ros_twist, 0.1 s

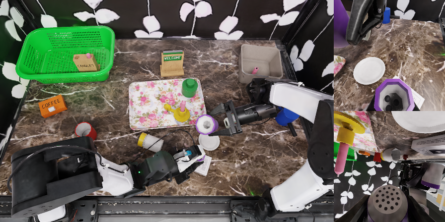R 250 -146 120, -13 90 -41, -95 -23 -20, 52. L 159 -109 58, 35 -85 -38, -92 -38 0, 30. Camera -3 -2 719, 45 -1 -89, 0 -100 1

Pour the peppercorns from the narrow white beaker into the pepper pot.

right_twist: {linear: {x: 0.000, y: 0.000, z: 0.000}, angular: {x: 0.00, y: 0.00, z: 0.00}}
right_gripper: {position: 0.040}
left_twist: {linear: {x: 0.003, y: 0.002, z: -0.003}, angular: {x: 0.00, y: 0.00, z: 0.00}}
left_gripper: {position: 0.019}
